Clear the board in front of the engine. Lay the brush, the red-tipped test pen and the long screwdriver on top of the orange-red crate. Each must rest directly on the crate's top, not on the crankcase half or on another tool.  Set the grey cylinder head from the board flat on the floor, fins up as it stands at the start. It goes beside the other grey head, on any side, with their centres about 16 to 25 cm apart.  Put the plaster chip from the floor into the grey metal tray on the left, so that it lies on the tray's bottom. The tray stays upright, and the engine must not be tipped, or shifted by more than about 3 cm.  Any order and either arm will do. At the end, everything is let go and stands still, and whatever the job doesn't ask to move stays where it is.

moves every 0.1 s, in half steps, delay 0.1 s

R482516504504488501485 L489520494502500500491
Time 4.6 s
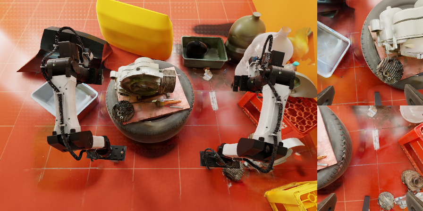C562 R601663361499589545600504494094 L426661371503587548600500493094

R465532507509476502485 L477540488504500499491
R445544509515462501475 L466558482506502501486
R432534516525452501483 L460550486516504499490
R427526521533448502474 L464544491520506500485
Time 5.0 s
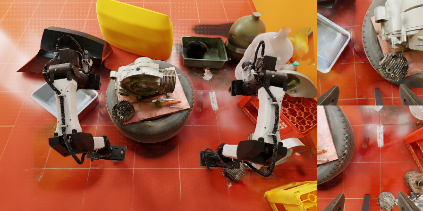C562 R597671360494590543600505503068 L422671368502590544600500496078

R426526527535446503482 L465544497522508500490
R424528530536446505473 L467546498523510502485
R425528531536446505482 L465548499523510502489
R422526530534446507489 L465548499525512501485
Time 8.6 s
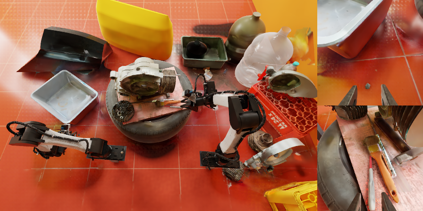C562 R537723370414551510513502599028 L362771341505558581600502492032

L505516503515500493500
L509510506515500491500
L510512508513500491500
L512512508513500491500
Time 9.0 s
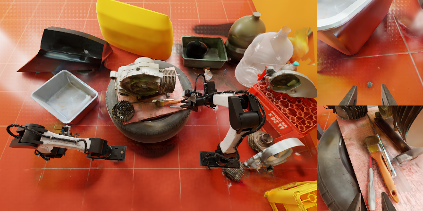C562 R537723370414551510513502599028 L361776341506557582600502492032

L512510508513500493500
L510512508513500493500
L510510510513500493500
L510504510511500494500
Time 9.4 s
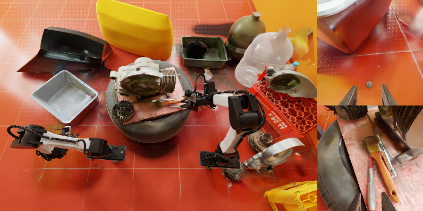C562 R537723370414551510513502599028 L361779341506557582600501492032

L510498508511500494500
L510494508511500494500
L512494508511498494500
L514494509511500492500
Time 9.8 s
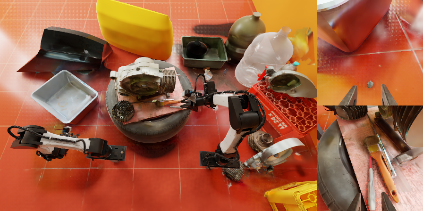C562 R537723370414551510513502599028 L360779341505557582600502492032

L514494509513500491500
L516496507511500492500
L515498505509500492500
L511496502505500493500
